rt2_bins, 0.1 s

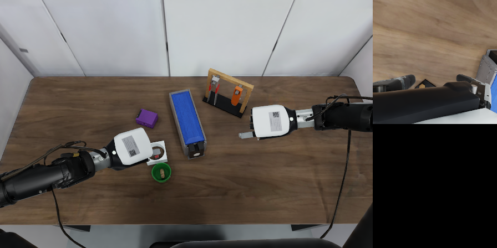R 402 -190 141, 17 4 -98, -22 97 0, 66, tips -50 115 172, -46 198 168, -39 123 101, -55 122 97, -76 121 92. L 331 164 140, 17 5 -98, 23 -97 -1, 68, tips 32 113 180, 30 198 176, 27 120 107, 46 120 106, 66 124 106. Camera 71 40 828, 47 -2 -88, -4 -100 0

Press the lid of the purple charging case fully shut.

0 128 128 128 128 128 128 61 128 128 128 128 128 128 128 128 128 128 128 128 128 128 128 128 128 128 128 128 128 53 128 128 128 128 128 128 128 128 128 128 128 128 128 128 128
